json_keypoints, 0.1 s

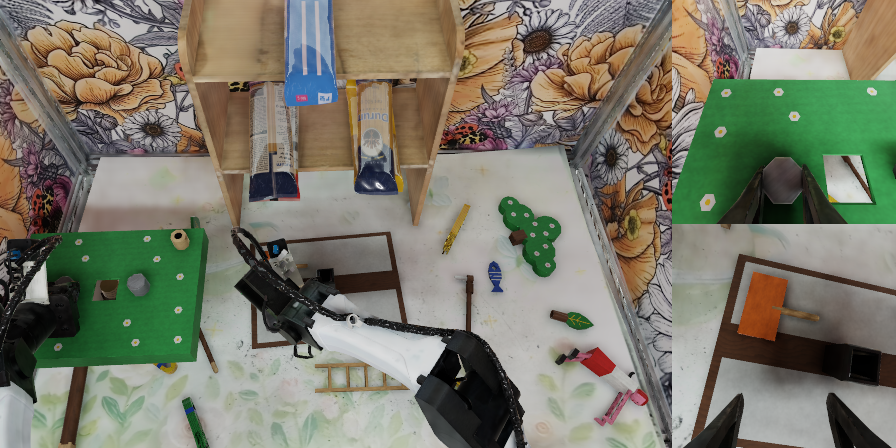R 370 77 61, 54 8 -84, 27 -96 9, 68. L 330 425 202, 79 2 -61, 3 -100 0, 28. Camera -8 14 926, 53 -2 -85, -2 -100 1
{"right": {"points": [305.0, 67.7, 161.3, 357.9, 118.9, 56.9, 381.5, 34.5, 64.5]}, "left": {"points": [235.4, 422.4, 275.6, 331.1, 401.1, 202.3, 329.8, 449.0, 202.5]}}

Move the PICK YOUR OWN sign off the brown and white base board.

{"right": {"points": [318.4, 88.8, 161.6, 386.0, 135.8, 63.8, 395.0, 48.2, 67.7]}, "left": {"points": [235.3, 422.4, 275.6, 330.7, 415.0, 202.4, 330.2, 435.0, 202.5]}}
